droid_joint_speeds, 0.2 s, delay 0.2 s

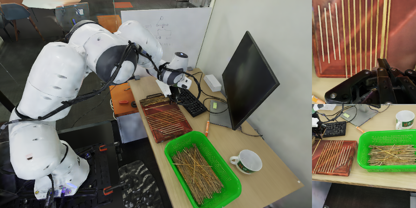R joints 16 37 9 -102 -9 137 26, 596 268 155, -3 -1 -100, -5 100 -1, 3. Camera 249 -327 875, 25 62 -74, 95 -31 6

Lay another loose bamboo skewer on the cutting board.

[0.10, 0.30, -0.03, 0.22, -0.01, 0.09, 0.08, 1.00]
